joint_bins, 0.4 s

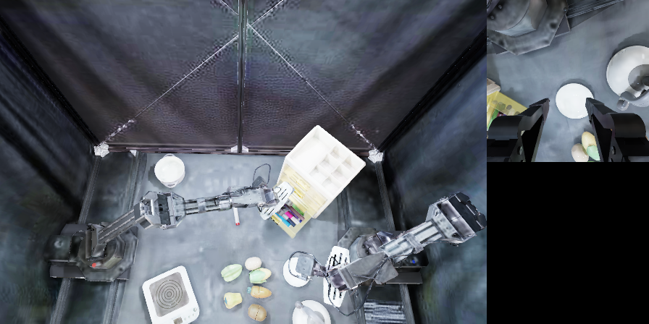R joints 26 -23 32 -3 89 43, -82 -284 193, 11 -10 -99, -96 26 -13, 42. L joints 15 48 -33 1 41 -117, 171 -190 68, 15 -54 -82, -61 60 -51, 12. Camera -171 4 1134, 44 -2 -90, 2 -100 3

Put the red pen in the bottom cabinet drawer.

128 128 128 128 128 128 172 128 128 128 129 127 127 93
